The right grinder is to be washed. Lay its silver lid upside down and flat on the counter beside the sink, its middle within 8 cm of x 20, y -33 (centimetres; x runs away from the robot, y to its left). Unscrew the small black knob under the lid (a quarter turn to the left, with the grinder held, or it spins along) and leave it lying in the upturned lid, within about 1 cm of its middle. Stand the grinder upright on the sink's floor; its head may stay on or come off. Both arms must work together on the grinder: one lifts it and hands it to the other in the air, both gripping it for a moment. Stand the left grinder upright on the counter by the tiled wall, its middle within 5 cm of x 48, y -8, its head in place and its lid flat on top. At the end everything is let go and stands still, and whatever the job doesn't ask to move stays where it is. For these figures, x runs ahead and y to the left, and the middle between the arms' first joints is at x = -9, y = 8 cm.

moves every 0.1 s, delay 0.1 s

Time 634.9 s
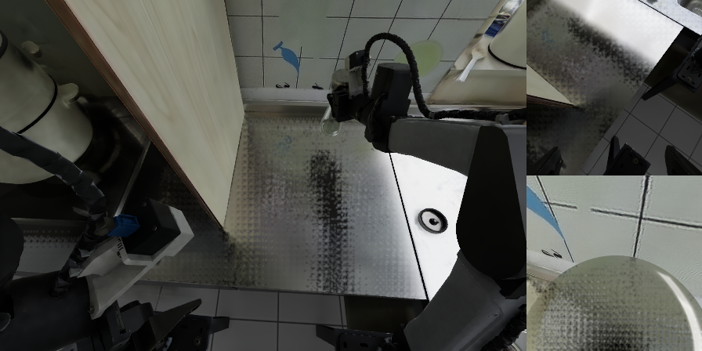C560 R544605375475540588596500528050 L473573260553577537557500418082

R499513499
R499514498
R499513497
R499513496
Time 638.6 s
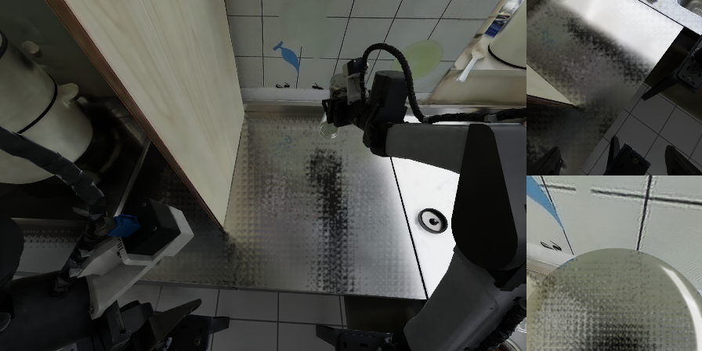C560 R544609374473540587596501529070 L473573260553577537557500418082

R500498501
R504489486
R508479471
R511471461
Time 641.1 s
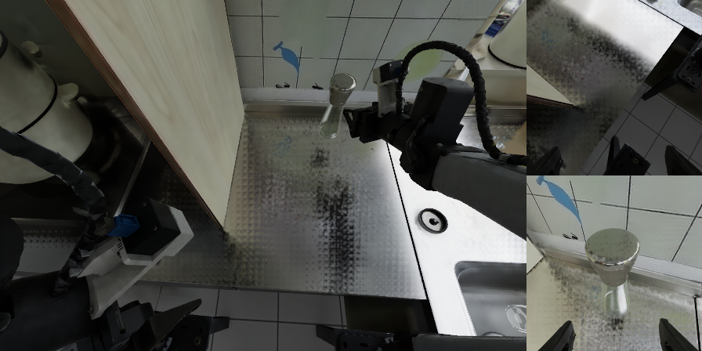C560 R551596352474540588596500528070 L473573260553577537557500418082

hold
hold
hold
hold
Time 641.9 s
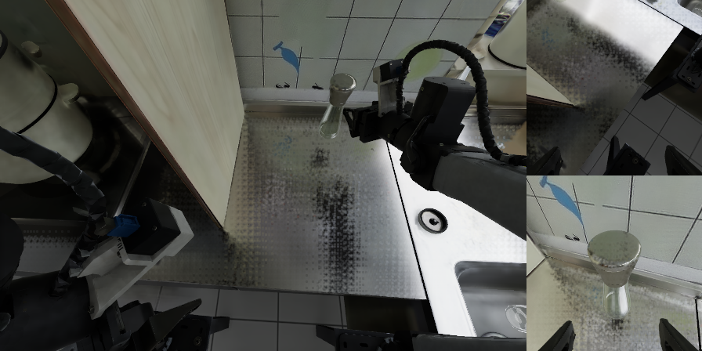C560 R551595351473539588596500529070 L473573260553577537557500418082

hold
hold
hold
hold
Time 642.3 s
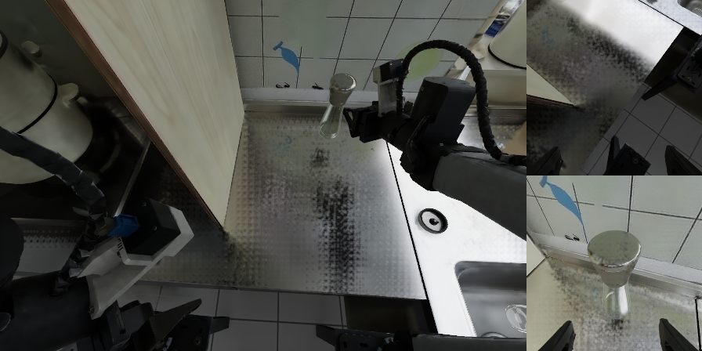C560 R551595351473539588596500529070 L473573260553577537557500418082

hold
hold
hold
hold
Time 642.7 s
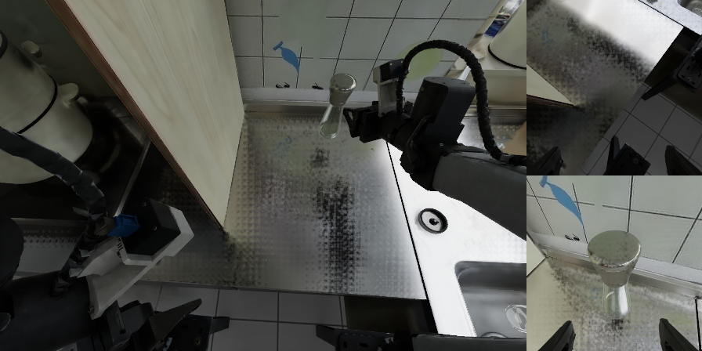C560 R551595351473539588596500529070 L473573260553577537557500418082

done
